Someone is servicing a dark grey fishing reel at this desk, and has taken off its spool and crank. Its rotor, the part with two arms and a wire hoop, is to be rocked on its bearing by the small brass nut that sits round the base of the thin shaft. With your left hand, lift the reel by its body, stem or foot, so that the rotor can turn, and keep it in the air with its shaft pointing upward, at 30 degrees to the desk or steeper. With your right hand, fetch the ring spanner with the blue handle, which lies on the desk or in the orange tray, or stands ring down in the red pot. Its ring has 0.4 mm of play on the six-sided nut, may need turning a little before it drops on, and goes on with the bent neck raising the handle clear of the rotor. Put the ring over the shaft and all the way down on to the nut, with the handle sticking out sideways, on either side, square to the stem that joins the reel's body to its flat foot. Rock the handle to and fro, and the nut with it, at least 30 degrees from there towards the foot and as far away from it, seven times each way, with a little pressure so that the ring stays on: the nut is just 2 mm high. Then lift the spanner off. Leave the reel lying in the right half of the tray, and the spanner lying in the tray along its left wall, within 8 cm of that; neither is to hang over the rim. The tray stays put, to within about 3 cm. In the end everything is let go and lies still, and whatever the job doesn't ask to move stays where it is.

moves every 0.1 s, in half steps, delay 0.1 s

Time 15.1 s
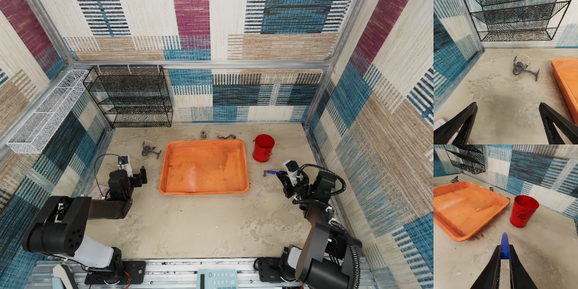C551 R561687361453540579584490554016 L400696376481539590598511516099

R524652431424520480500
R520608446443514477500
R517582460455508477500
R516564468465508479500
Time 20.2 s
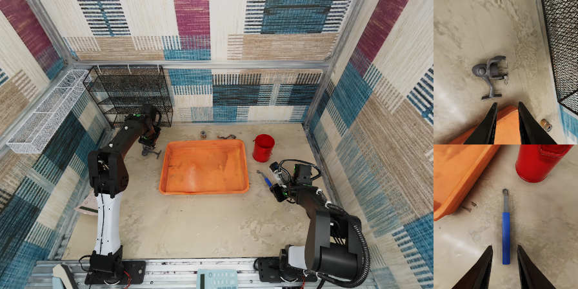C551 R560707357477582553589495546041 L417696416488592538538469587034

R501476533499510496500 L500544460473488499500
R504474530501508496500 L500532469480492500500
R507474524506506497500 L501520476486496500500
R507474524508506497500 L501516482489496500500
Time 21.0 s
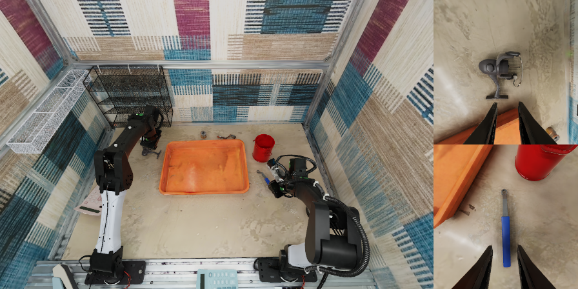C551 R559707360480586547590497544041 L417702414488595527531477593034

R504472527511504497500 L501514482489498500500
R504472527511502497500 L501514482489498500500
R504472527511502497500 L501514484490498501500
R504472527511502497500 L500516483490498501500
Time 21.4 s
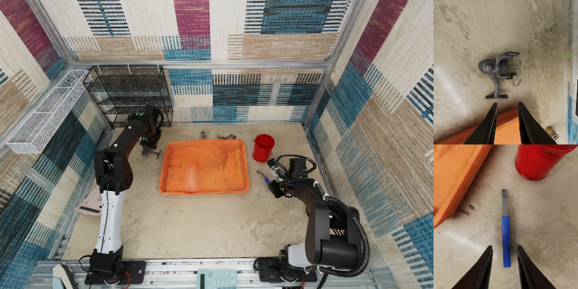C551 R559707359481586546590496544041 L417701414488595528531477592034

R504472527513502499500 L500518483490498501500
R504472527513502499500 L500518483490498501500
R504472527513502499500 L500518483490498501500
R504472527513502499500 L503520477487498501500
R504472527513502499500 L506520475484498504500
R506474525511502497500 L507520473483498506500
R504476521511502497500 L509518475484500507500
R503484514507502499500 L506514475486500508500
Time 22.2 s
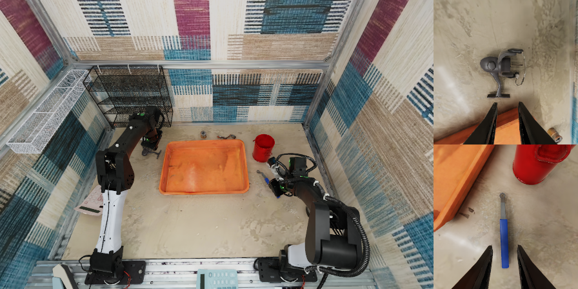C551 R559705361481585549590495544041 L418703413488596524531480593034

R503488508 L500510475487498510500
R501490507 L497510480489498508500
R501490507 L494508483491498508500
R501490507 L493508487493498507500
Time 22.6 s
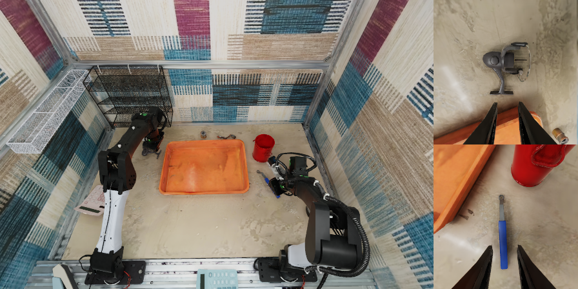C551 R559705362481585549590495543041 L420703411486597522531484593034

R501490507 L493508487493498507500
R501490507 L493508487493498504500
R501490507 L493508487493498504500
R501490507 L494508489494498506500
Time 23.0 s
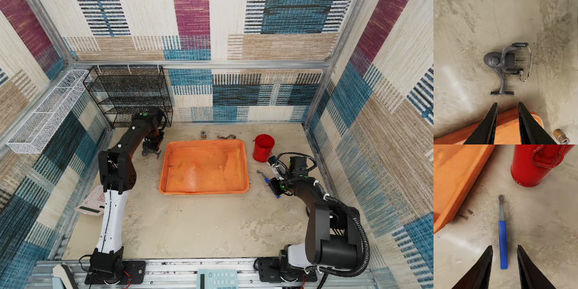C551 R559705362481585549590495543041 L419703411486597521532484594034

R501492504 L494508489494498506500
R500494503 L494508489494498506500
R501494501 L494508489494498506500
R500496500 L494508489493498504500
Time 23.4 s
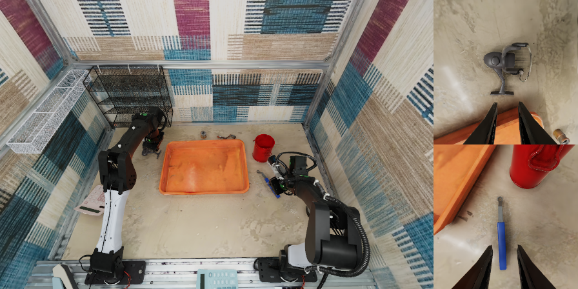C551 R559704363482585550590494543041 L419703411486597521531484594034

R500496500 L494508489493498504500
R500496500 L497508492494498503500
R500496500 L497504494
R500496500 L499500496
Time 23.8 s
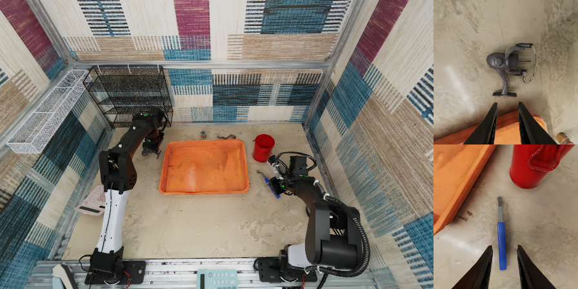C551 R559704363482585550590494543041 L419704410484597519531486594034

L499500496
hold
hold
hold
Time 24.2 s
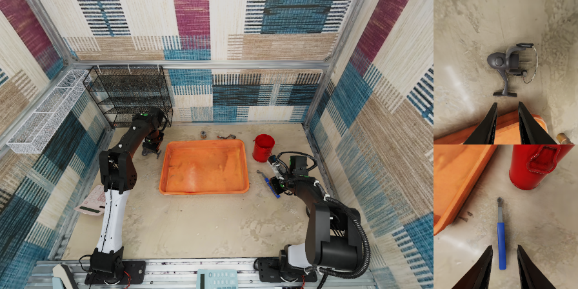C551 R559704363482584551590494543041 L419704410484597519531487594034

hold
hold
hold
hold
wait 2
